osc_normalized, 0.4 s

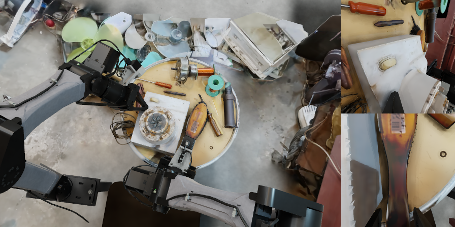R 114 -40 27, 45 -13 -89, -27 -96 1, 45. L 262 85 83, -9 -72 -69, -9 -69 72, 0. Camera 53 -21 822, 26 3 -97, 12 -99 0

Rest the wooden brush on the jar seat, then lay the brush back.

[-0.001, -0.007, 0.000, 0.000, 0.000, 0.000, 0.98, 0.002, 0.000, 0.000, -0.001, -0.001, -0.003, 1.00]
